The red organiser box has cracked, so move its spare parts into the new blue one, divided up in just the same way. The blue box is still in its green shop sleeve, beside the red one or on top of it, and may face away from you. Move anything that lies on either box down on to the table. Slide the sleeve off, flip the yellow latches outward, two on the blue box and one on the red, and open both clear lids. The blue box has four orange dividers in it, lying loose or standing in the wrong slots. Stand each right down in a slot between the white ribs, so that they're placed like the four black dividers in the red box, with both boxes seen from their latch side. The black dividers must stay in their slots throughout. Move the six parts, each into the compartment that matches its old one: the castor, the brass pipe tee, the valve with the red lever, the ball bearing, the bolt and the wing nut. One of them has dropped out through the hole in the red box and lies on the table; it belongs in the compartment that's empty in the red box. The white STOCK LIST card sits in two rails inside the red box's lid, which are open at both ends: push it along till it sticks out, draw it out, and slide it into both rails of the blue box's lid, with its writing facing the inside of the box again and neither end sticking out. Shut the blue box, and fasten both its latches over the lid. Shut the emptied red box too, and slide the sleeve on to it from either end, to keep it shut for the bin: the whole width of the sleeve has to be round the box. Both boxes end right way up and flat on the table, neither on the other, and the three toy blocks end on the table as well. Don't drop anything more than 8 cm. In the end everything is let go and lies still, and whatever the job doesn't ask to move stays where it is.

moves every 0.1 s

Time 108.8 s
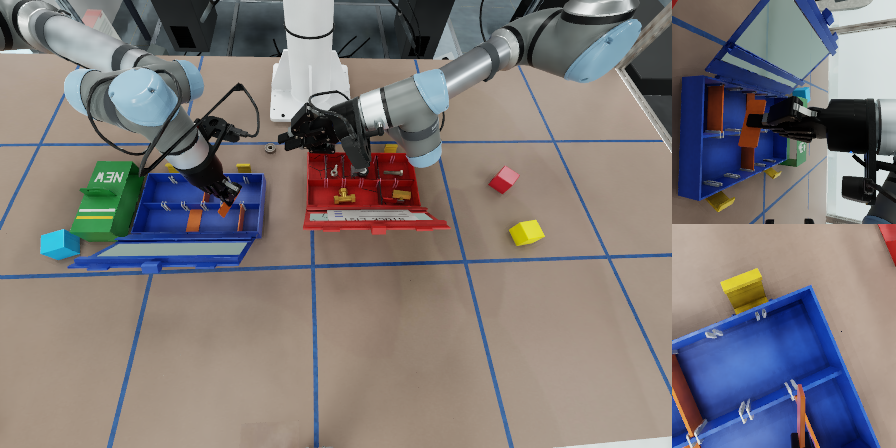C565 R445658333510599499594490468003 L480625355409542496458409498025

R477515484498470509497
R479513486499473508497
R481511488500476507497
R484509490500480506497
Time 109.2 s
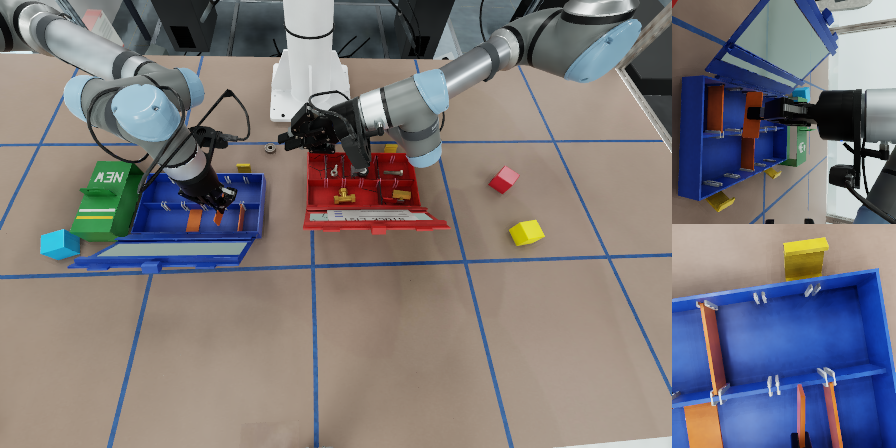C565 R440661330503600500600497491003 L480625355409542496458409498025

R487507492500484505497
R491505494500488503497
R494503495500492502497
R497501496500496501497
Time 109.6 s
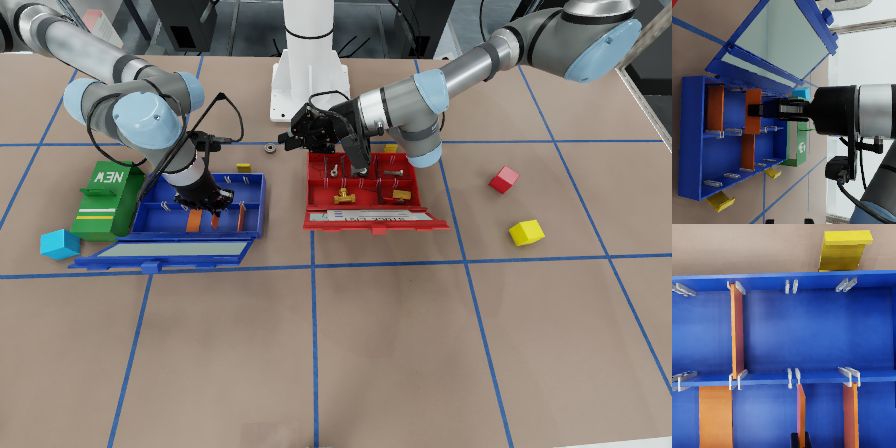C565 R437663329500600500600500502003 L480625355409542496458409498025

R498500497
R499499498
hold
hold
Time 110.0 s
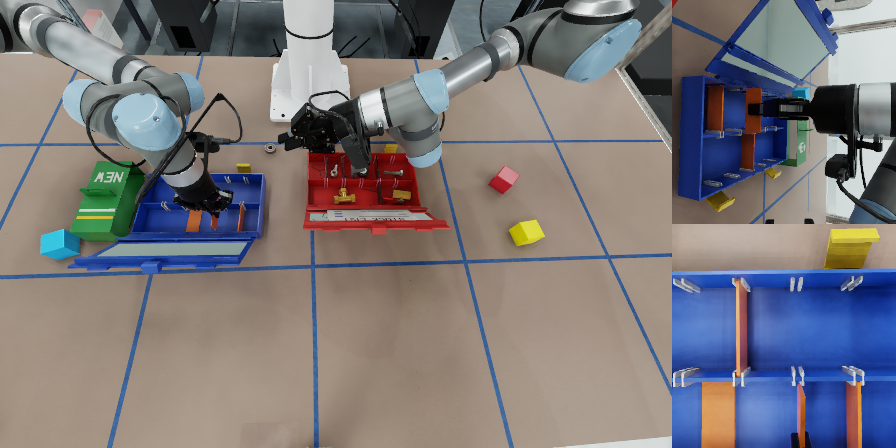C565 R437663328500600500600500503003 L480625355409542496458409498025

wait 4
R501503501499499500497
R501505501
R501507501499498500497
R501508502
R500509502
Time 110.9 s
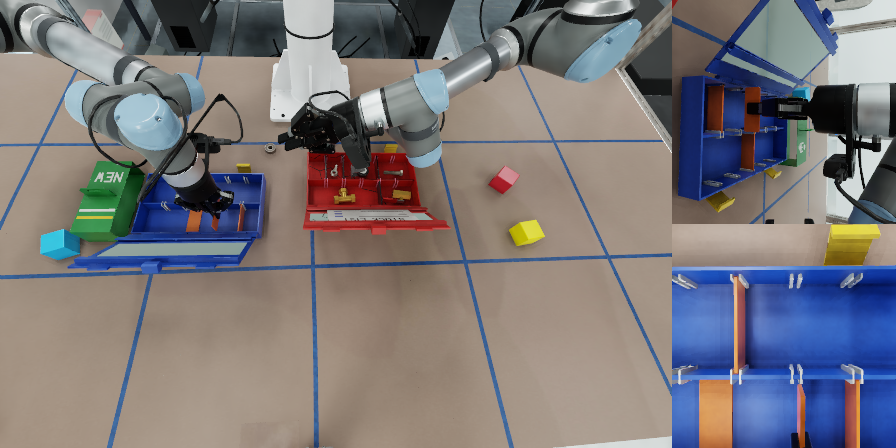C565 R437664328500600499600500504003 L480625355409542496458409498025

R499509502
R499509501
R499508501
R499507501
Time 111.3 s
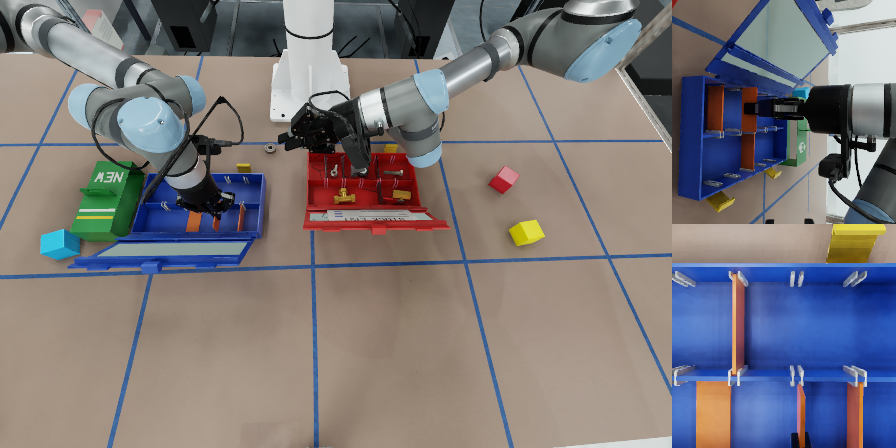C565 R437665328500600499600500504003 L480625355409542496458409498025

R499506500
R500505499
R500504499
R500503499
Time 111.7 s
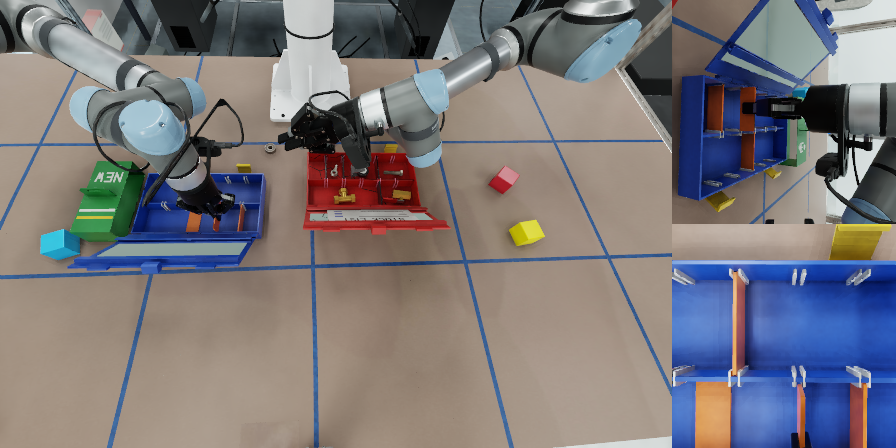C565 R437666328500600499600500504003 L480625355409542496458409498025

R500502500
R500502500
R500503500
R500503500
R500503500
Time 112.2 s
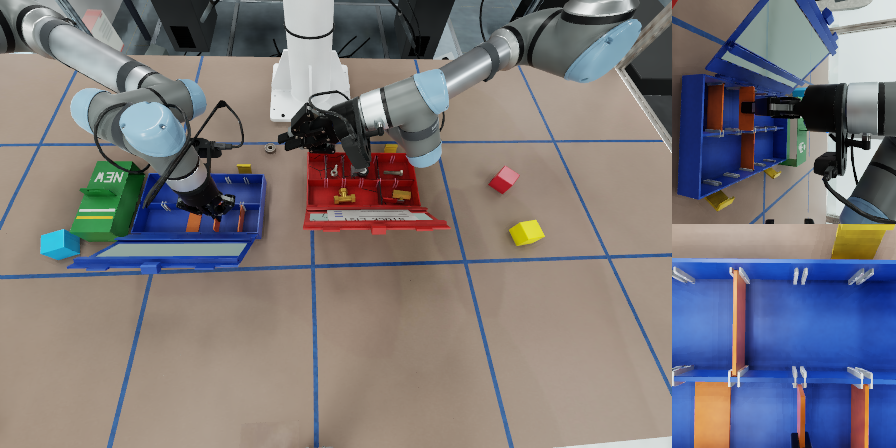C565 R437667328500600499600500504003 L480625355409542496458409498025

R500503500
R500503500
R500503500
R500503500
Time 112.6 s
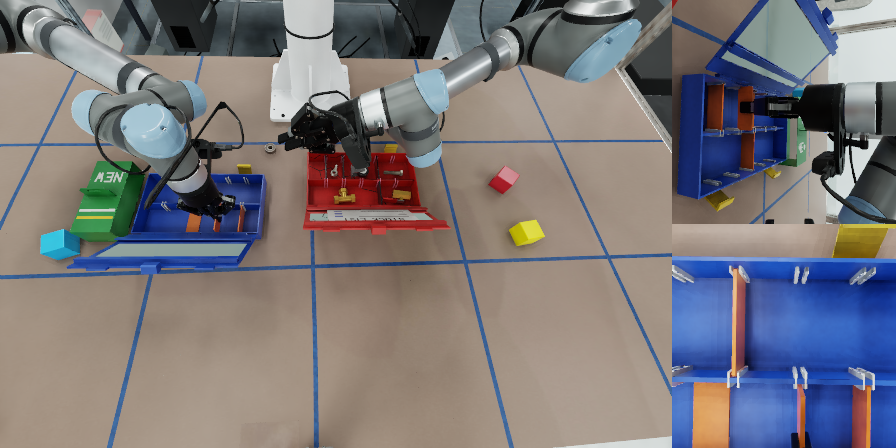C565 R437668328500600499600500505003 L480625355409542496458409498025

R501503501
R500503501
R500504501
R500504501
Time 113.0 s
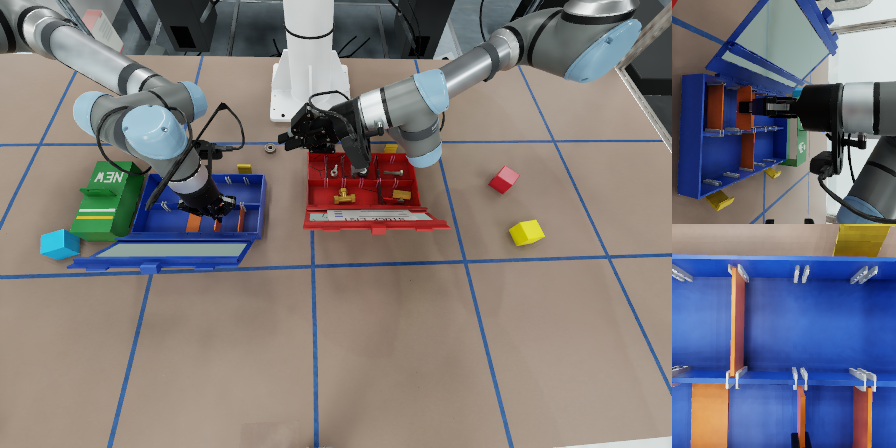C565 R437668328500600499600500505003 L480625355409542496458409498025

R500504501
R500504501
R500503501
R500502501
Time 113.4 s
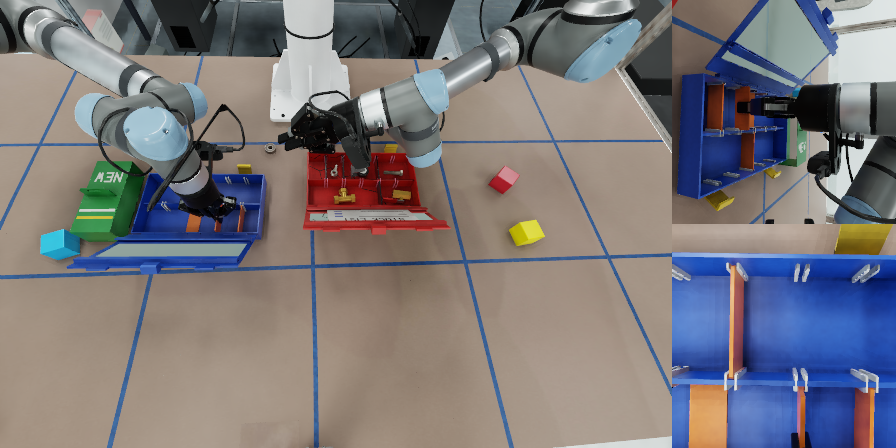C565 R437669328500600499600500505003 L480626355409542496458409498025

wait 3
R500503501
R500506500
R500509500
R500511500
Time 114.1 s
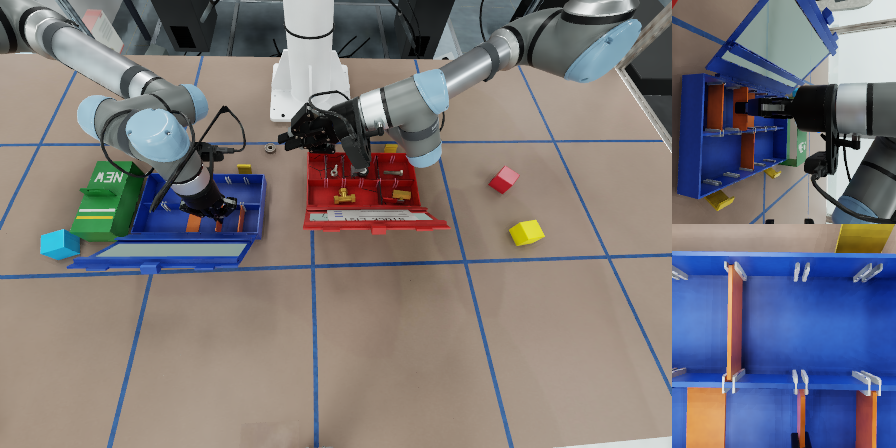C565 R437671328500600499600500505003 L480626355409542496458409498025

R500512500
R500513500
R500511500
R500509500
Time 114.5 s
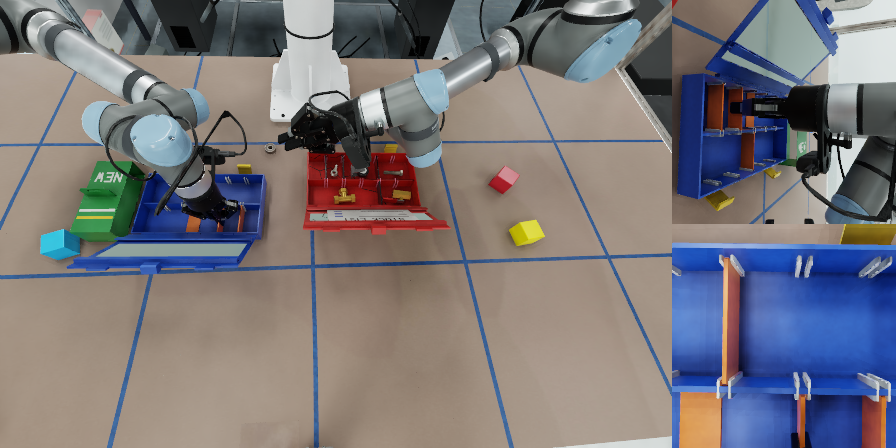C565 R437674328500600499600500505003 L480626355409542496458409498025

R500507500
R500506500
R500506501
R500500500
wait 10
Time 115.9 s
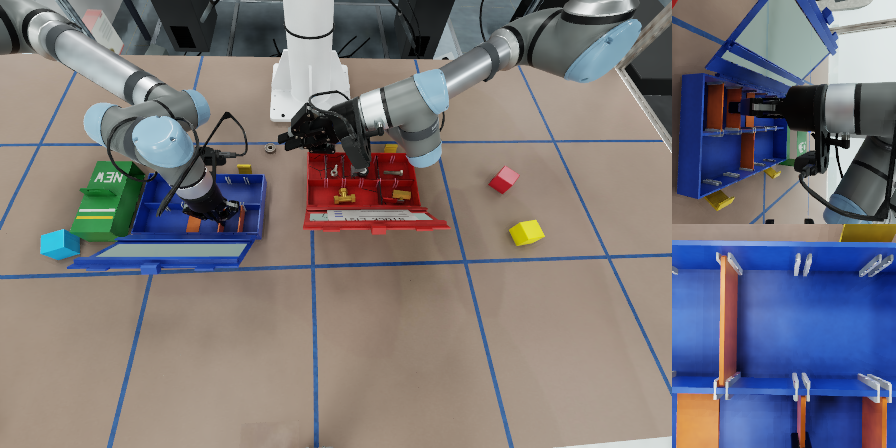C565 R437674328500600499600500505003 L480626355409542496458409498025

R500499500500500500516
R500499500500500500516
R500499500500500500516
R500499500500500500516
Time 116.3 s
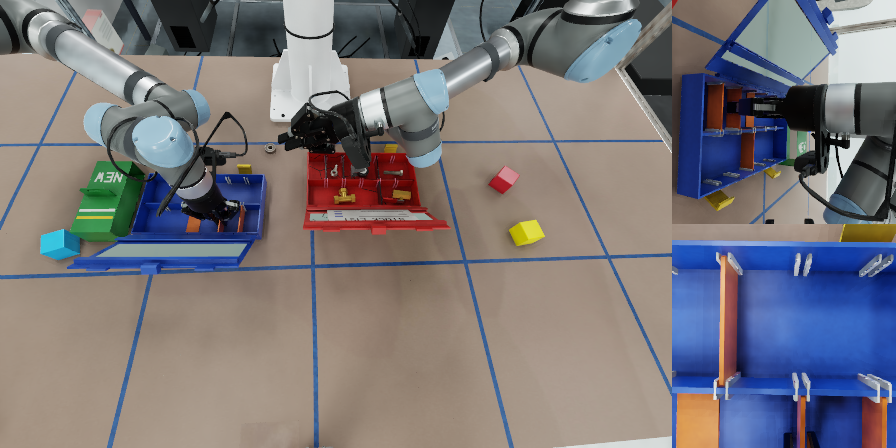C565 R437674328500600499600500505016 L480626355409542496458409498025

R500493500500500500506
R500487500
R500481500
R499477499
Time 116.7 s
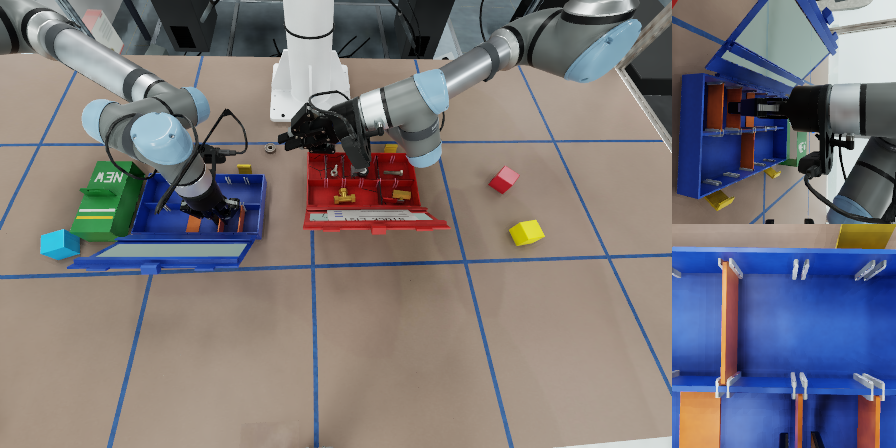C565 R438672328500600499600500505019 L480626355409542496458409498025

R499480499
R498479499
R498479499
R498477499
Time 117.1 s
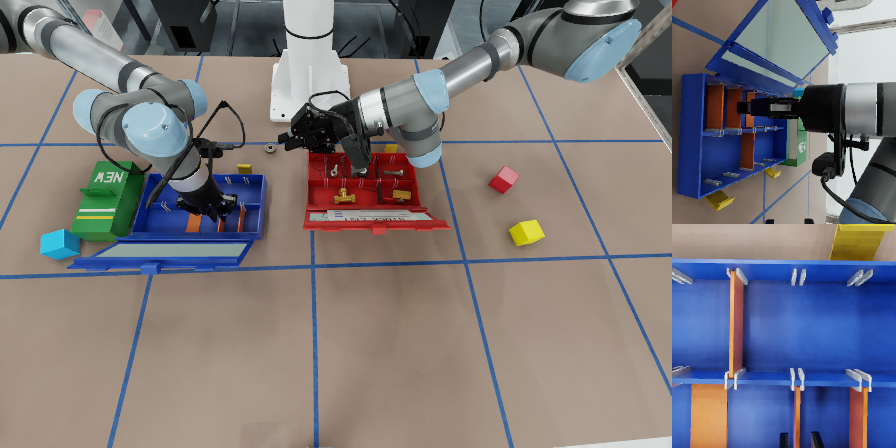C565 R438667328500600499600500505019 L480626355409542496458409498025

R499476499
R499480499
R499485500
R499491500
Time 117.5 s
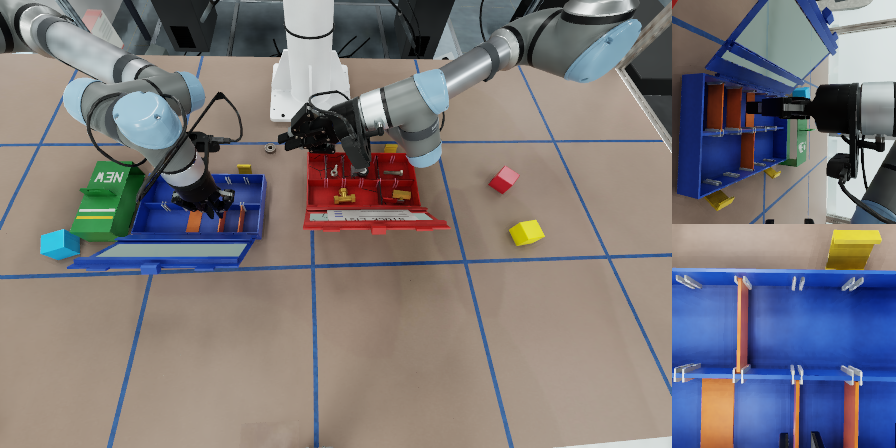C565 R437662328500600499600500505019 L480626355409542496458409498025

R499494499
R499497499
R499498499
hold
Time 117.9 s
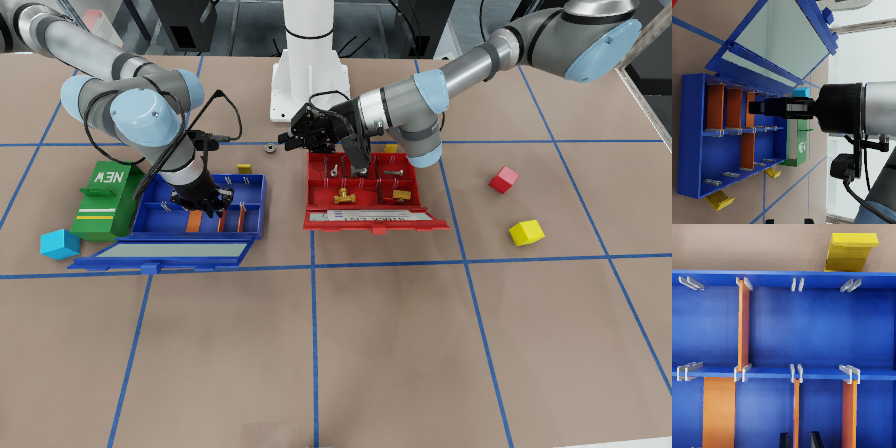C565 R437661328500600499600500505019 L480626355409542496458409498025

hold
hold
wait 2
R480504497
R444508491501502500500
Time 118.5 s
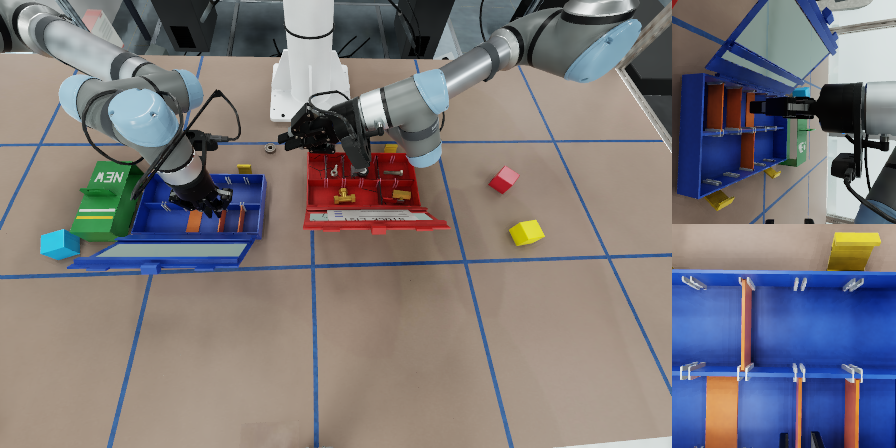C565 R436661327500600499600500504019 L480626355409542496458409498025

R425510489
R434508491
R453505494
R473503497
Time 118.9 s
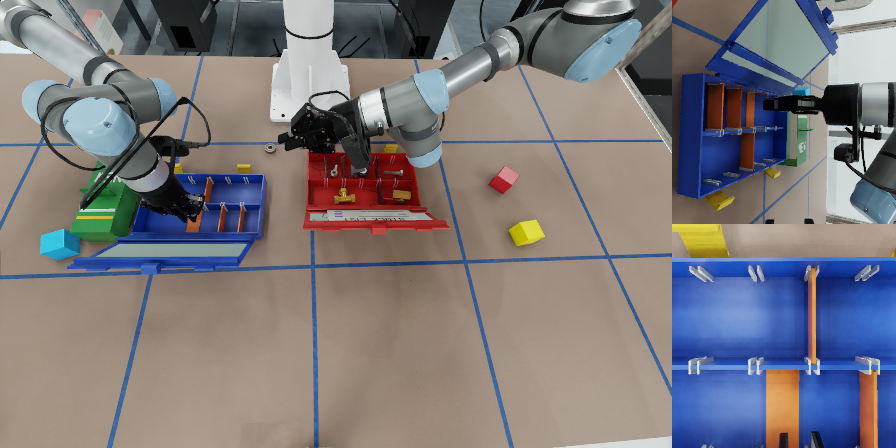C565 R420663325500600500600500503019 L480626355409542496458409498025

R487501498
R494501499
R498500500
hold
